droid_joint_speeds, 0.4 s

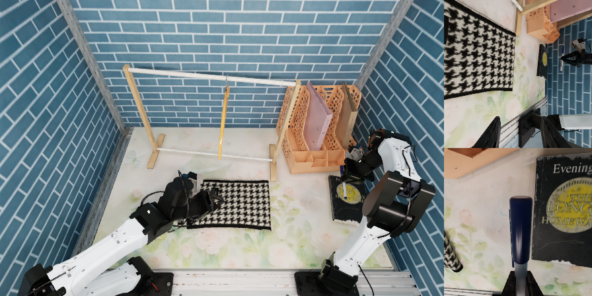R joints -26 110 97 -79 -12 -14, 331 -433 152, 7 20 -98, -22 -95 -21, 9. L joints -41 56 39 -17 17 -63, 207 59 201, 41 -74 -53, 0 -58 81, 41. Camera -132 53 881, 65 -1 -76, 0 -100 1

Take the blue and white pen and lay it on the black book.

[-0.17, 0.23, 0.16, 0.15, 0.26, -0.09, 1.00, 0.00, 0.00, 0.00, 0.00, 0.00, 0.00, 0.55]
